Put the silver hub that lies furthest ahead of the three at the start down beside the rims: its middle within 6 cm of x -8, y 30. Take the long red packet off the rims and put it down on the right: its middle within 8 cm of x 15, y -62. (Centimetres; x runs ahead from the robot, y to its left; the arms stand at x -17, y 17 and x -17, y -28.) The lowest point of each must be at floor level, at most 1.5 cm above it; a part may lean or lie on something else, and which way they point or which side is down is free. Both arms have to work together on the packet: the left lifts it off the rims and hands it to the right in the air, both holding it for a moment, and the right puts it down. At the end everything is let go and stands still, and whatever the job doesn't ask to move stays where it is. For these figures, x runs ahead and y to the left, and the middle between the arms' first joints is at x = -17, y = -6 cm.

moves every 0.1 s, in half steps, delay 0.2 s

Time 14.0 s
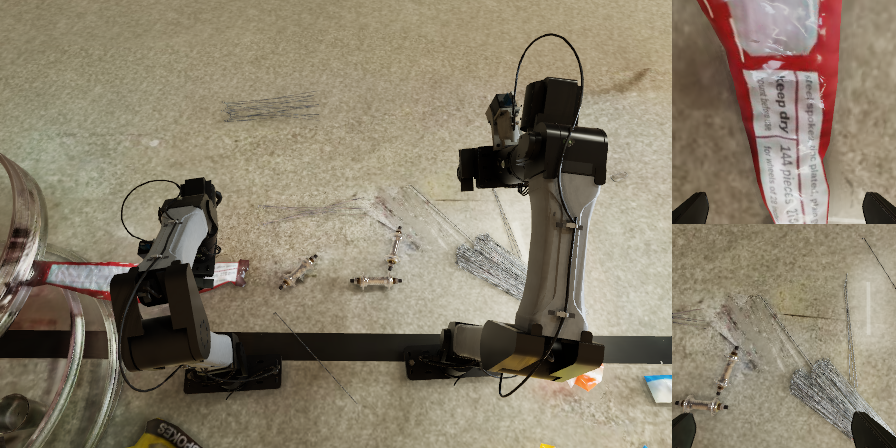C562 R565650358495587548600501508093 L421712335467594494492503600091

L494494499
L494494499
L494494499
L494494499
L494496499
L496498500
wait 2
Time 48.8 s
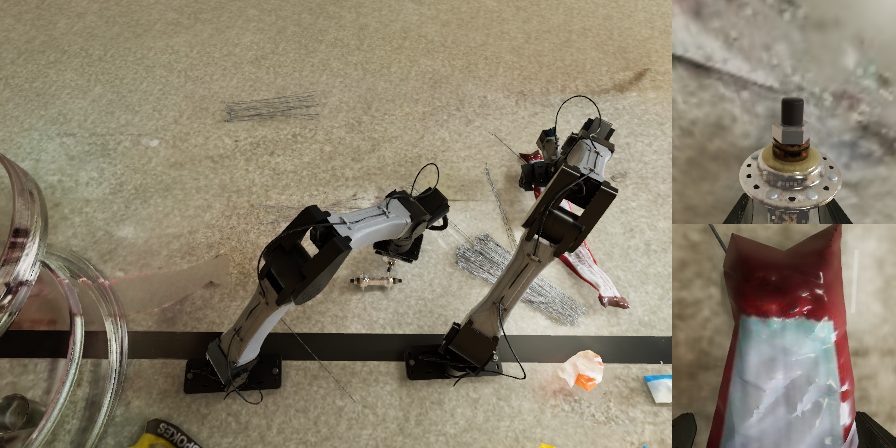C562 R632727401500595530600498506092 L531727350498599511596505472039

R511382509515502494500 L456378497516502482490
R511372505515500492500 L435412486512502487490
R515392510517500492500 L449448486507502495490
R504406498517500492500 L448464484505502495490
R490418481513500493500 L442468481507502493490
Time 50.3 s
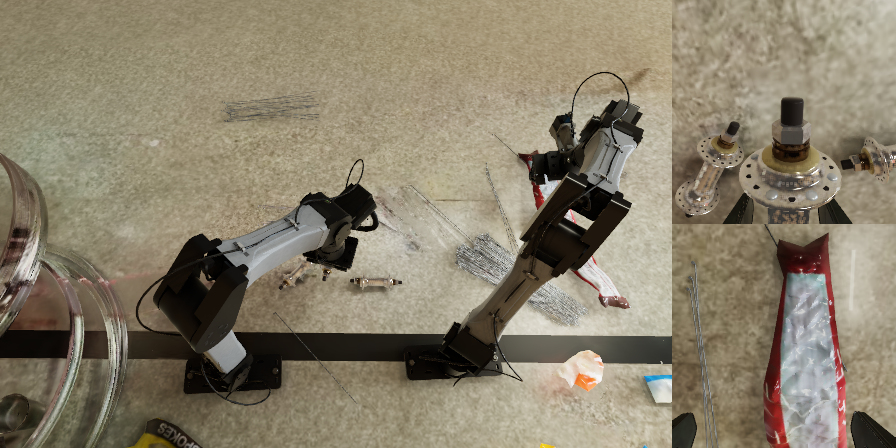C562 R626701390502595533600496505092 L493710339501599512596502473039

R498474500508500499500 L450478482507506495490
R500478502506498499500 L441482475505506495490
R500480502506498499500 L425486471504504497490
R500478504506500499500 L448482480506504497490
R500478504506500499500 L448486478506506497490
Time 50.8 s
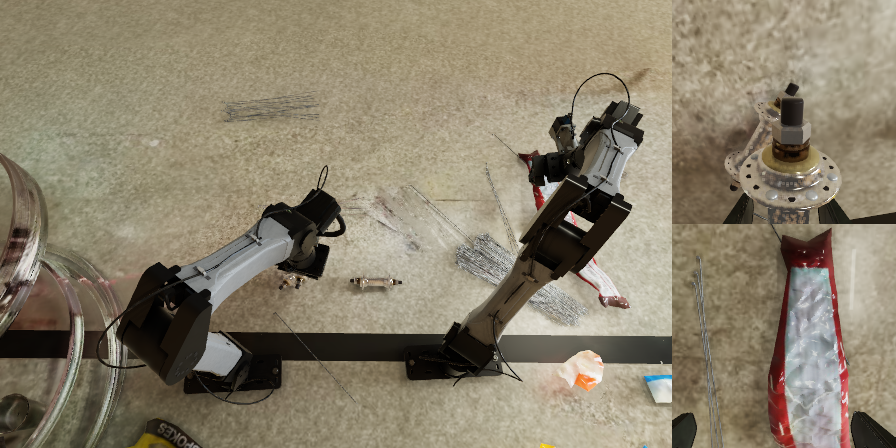C562 R625700389503594533600495506092 L478708334502599513597501474039

R500478504506500499500 L439490473504506497490
R500478504506500499500 L423492467504504497490
R500478504506500499500 L450490478504506497490
R500478504506500499500 L452492476504510497490
R500480504506500499500 L443494473504510497490
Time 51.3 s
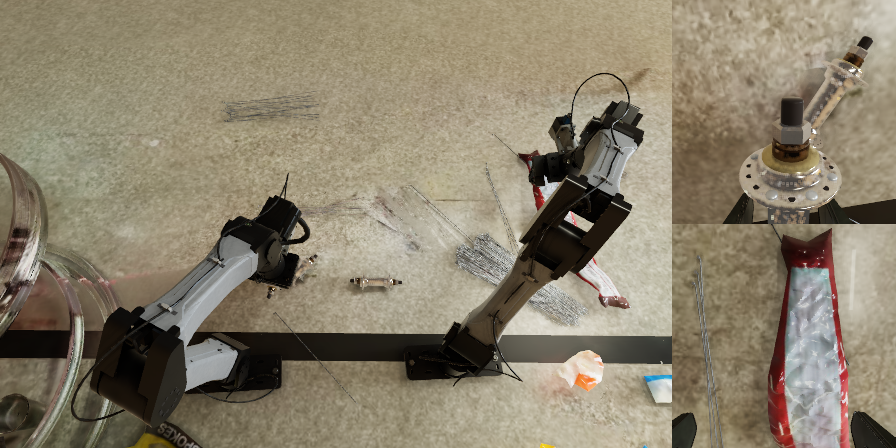C562 R625700389503594533600495506092 L465708330502599514597501475039

R500484504 L428496465504508498490
R500492502 L452494476504510498490
L454496476504512498490
L445498471504512497490
L430500465504510498490
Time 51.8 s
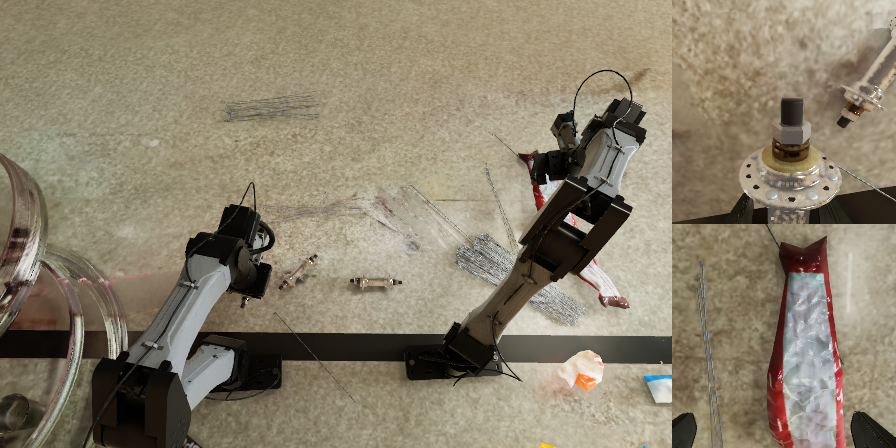C562 R625698389504594534600494506092 L452709325503599513597500476039

L456498477506514499490
L458500477506518499490
L449500472504516497490
L434502466504514498490
L460500479506518499490
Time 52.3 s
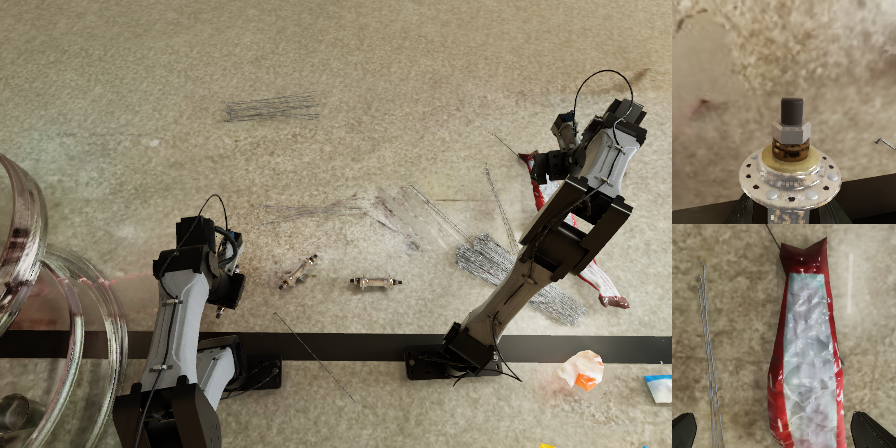C562 R625698389503594535600495506092 L438710319503599513598499479039

L460500479506522499490
L452502476504518498490
L437504470504516498490
L460500483506518499490
L459510489508520501490
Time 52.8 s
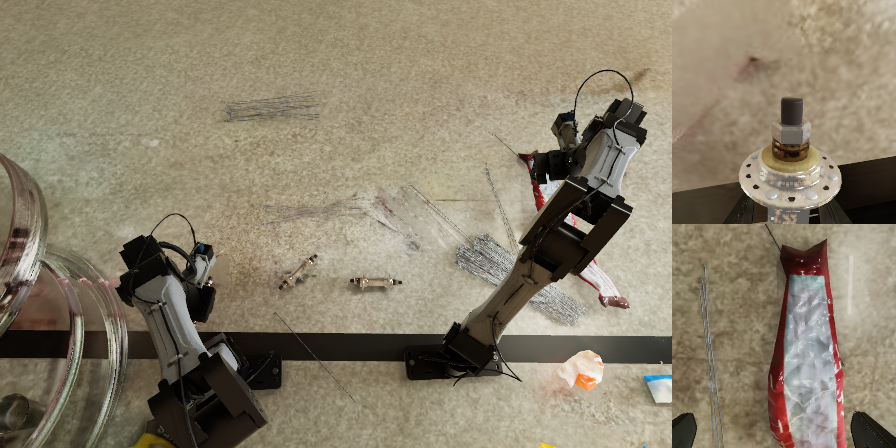C562 R625698389503594535600495506092 L425712312505599512598498480039

L452520494510518503490
L449530488508514501490
L469526488506514499490
L489528495504512498490
L498528502506510499490
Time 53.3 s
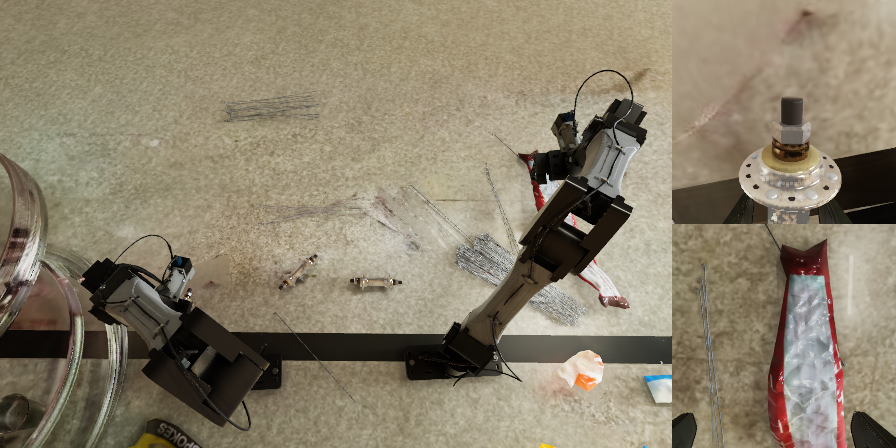C562 R625698389503594535600495506092 L414717308505599513597498476039

L502528502506506499490
L504524502504504498490
L503518504504504498490
L503512504
L503512504
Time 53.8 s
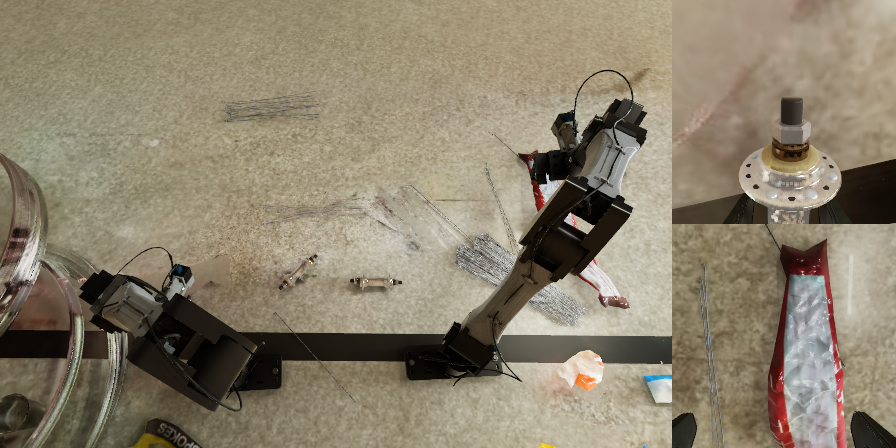C562 R625698389503594535600495506092 L413723307506599513596498472039

L502512504
L503514504
L503512504
L503506504
L503502504
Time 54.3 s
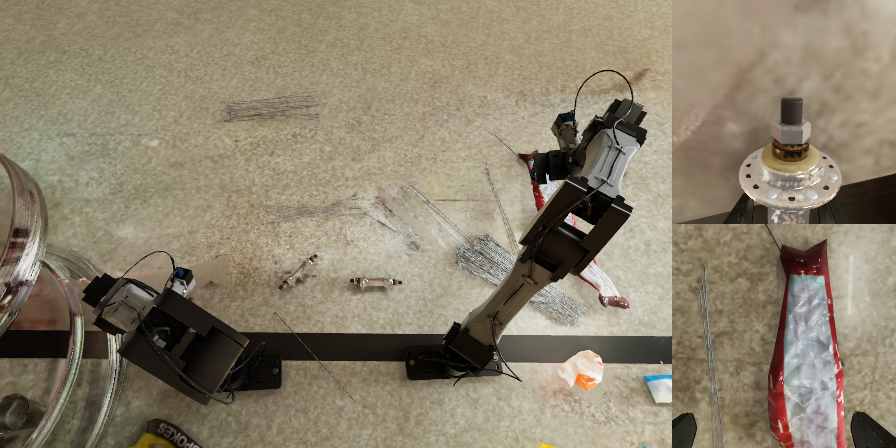C562 R625698389503594535600495506092 L412726307506599513596498472039

L503498506
L505498507
L505496507
L505496507
L505496507
L505496507
L505496507
L503496506
L501496506
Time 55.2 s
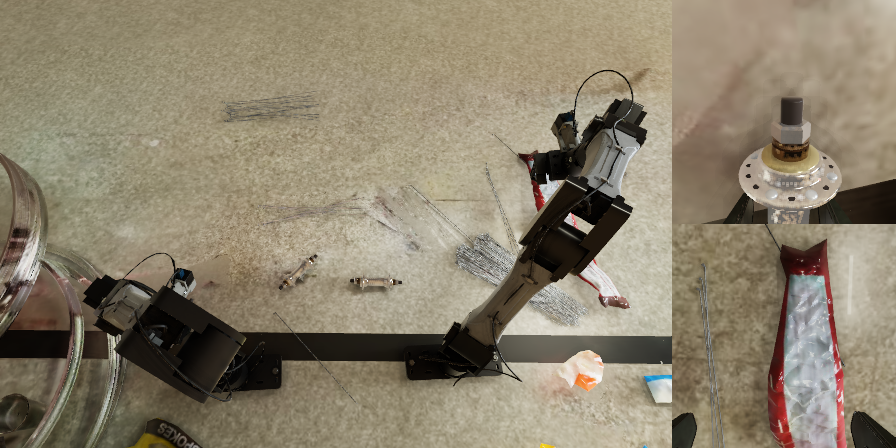C562 R625698389503594535600495506092 L412727307507599513596497471039

L500496504
L500496502
L500496502
L500496502
hold
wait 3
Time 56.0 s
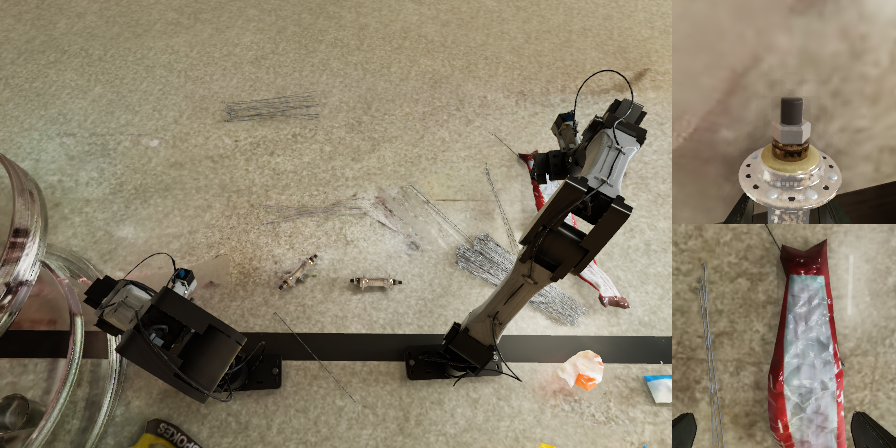C562 R625698389503594535600495506092 L413727307507599514596498471039

hold
hold
hold
L500500500500500500531
L500500500500500500531
L500500500500500500527
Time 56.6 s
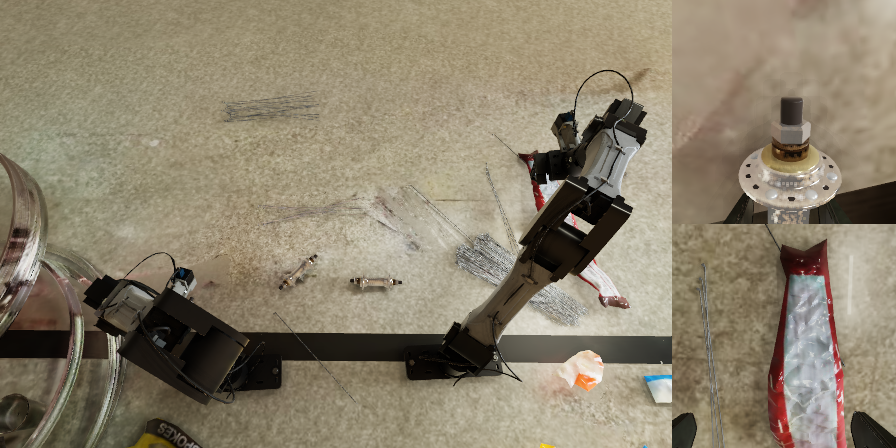C562 R625698389503594535600495506092 L412727308506599515596499471042

hold
hold
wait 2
L498478496
L497454492
L483418494
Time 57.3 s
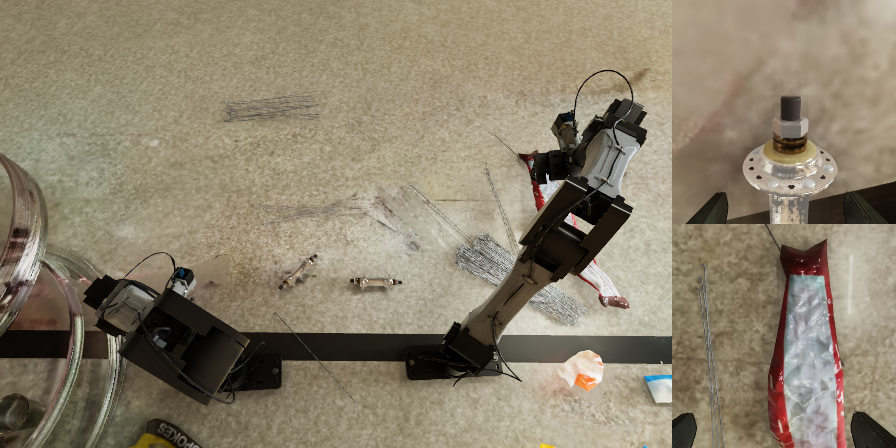C562 R625698389503594535600495506092 L414726307508599515596497471069

L461388503507500511500
L452378512507500513500
L449378520507502513500
L453398523505502511500
L459420521505500509500
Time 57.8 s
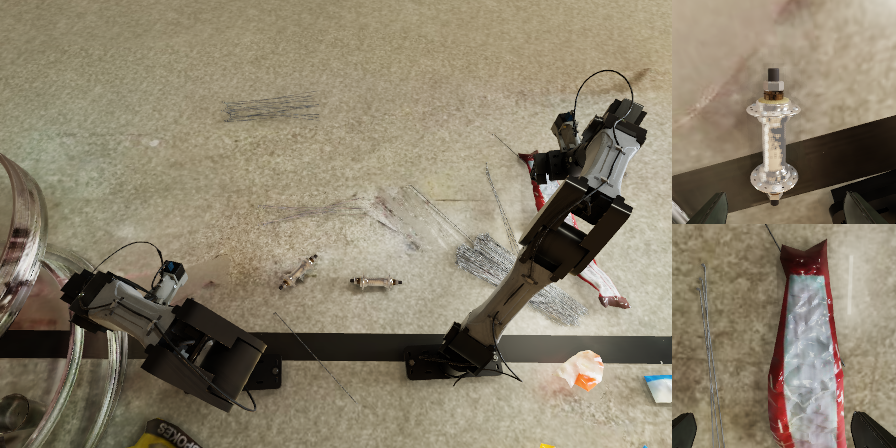C562 R625698389503594535600495506092 L412707306509599514596495472069

L472454515
L481476510
L487486507
L487488507
L487488507
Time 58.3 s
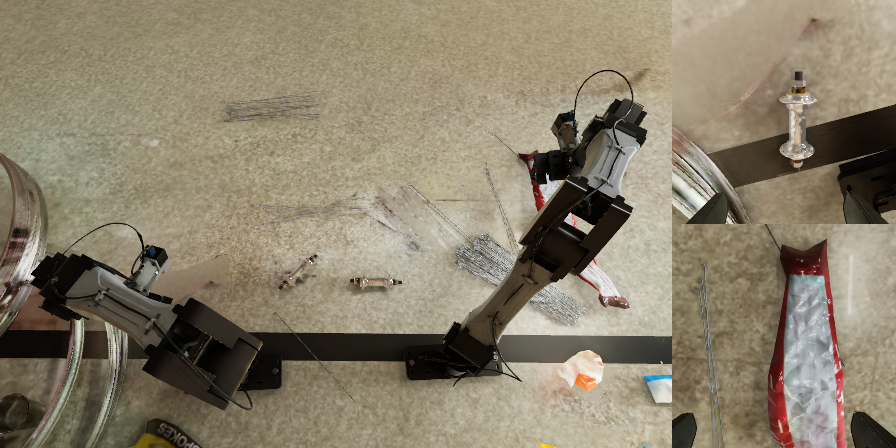C562 R625698389503594535600495506092 L409698307507599515596498471069

L487488507
L487488507
L487488507
L489490507
L494494503
L498498502
hold
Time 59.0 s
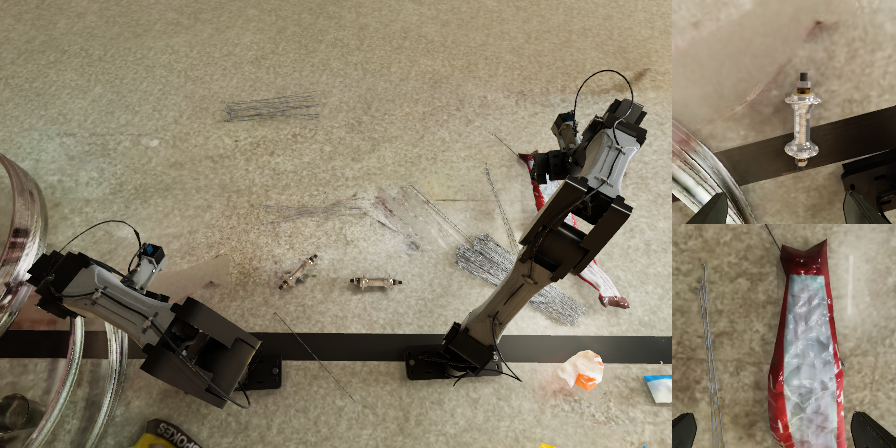C562 R625698389503594535600495506092 L407697308506599516596499471069

hold
hold
hold
hold
hold
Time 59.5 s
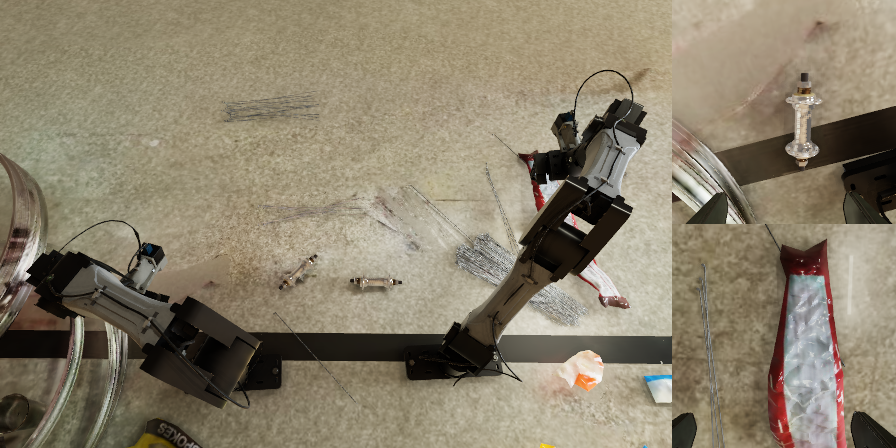C562 R625698389503594535600495506092 L407697308506599516596499471069

hold
hold
hold
hold
hold
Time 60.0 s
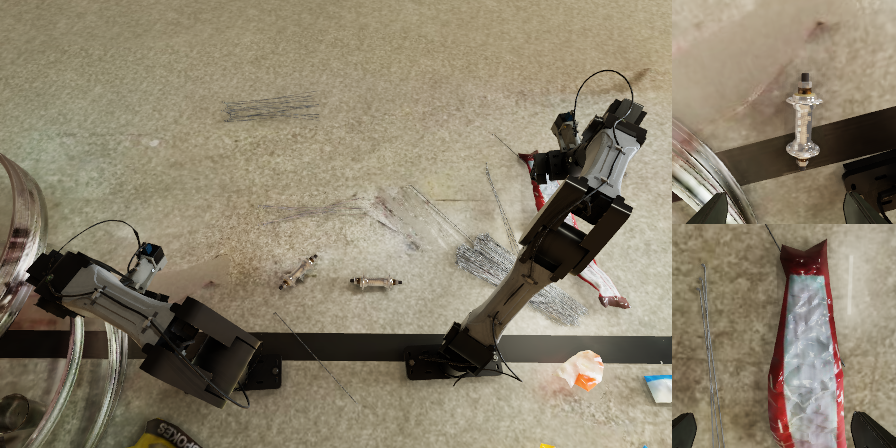C562 R625698389503594535600495506092 L407697308506599516596499471069

hold
hold
hold
hold
hold
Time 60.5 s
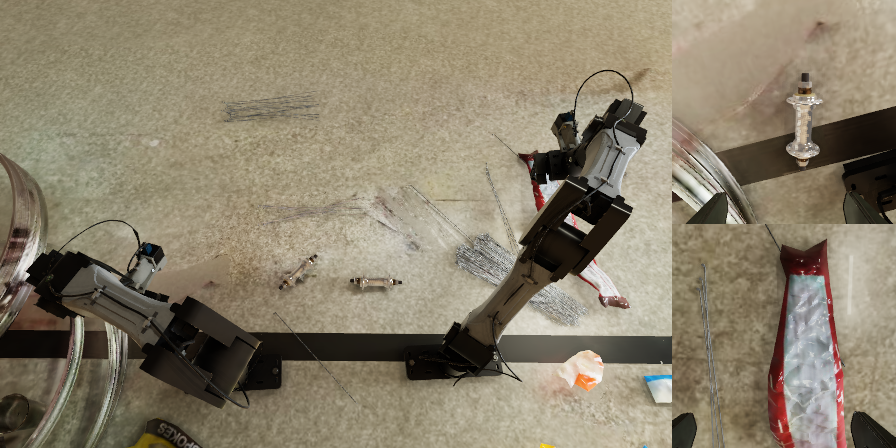C562 R625698389503594535600495506092 L407697308506599516596499471069

done
